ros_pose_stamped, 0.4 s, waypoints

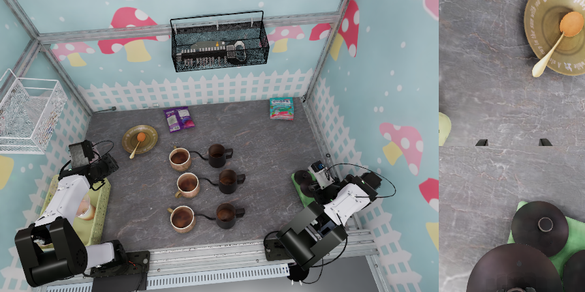R 184 -407 115, 59 24 -78, 42 -91 4, 15. L 341 353 129, 60 0 -80, 39 -87 30, 35. Camera -137 -48 933, 55 -3 -84, -8 -100 -2
right_pose: {position: {x: 0.1843, y: -0.4071, z: 0.1152}, orientation: {x: -0.919, y: -0.209, z: -0.331, w: 0.053}}
right_gripper: {position: 0.0152}
left_pose: {position: {x: 0.3411, y: 0.3526, z: 0.1287}, orientation: {x: 0.917, y: 0.241, z: 0.309, w: 0.081}}
left_gripper: {position: 0.0353}

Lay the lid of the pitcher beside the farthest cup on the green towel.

right_pose: {position: {x: 0.1572, y: -0.4290, z: 0.0727}, orientation: {x: -0.927, y: -0.161, z: -0.333, w: 0.057}}
right_gripper: {position: 0.0000}
left_pose: {position: {x: 0.2929, y: 0.3719, z: 0.1386}, orientation: {x: 0.862, y: 0.405, z: 0.291, w: 0.090}}
left_gripper: {position: 0.0360}
